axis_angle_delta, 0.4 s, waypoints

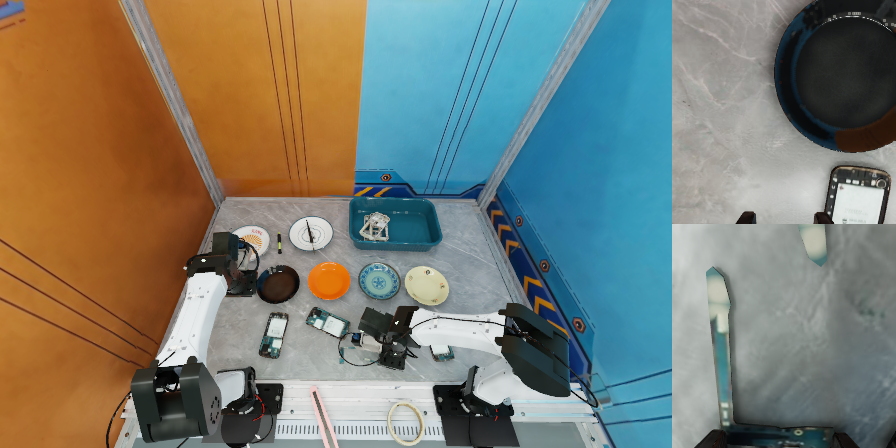R 106 -93 13, 0 -1 -100, 97 -23 0, 46. L 257 325 141, 32 0 -95, 1 -100 0, 27. Camera -125 64 874, 65 0 -76, 1 -100 0

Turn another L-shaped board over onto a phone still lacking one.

right position: 0.0 0.0 1.8; rotation: 0.37 0.76 -0.53 0.5; gripper: 4.0
left position: -0.2 -1.0 0.2; rotation: -0.46 -0.51 -0.73 4.6; gripper: 4.9
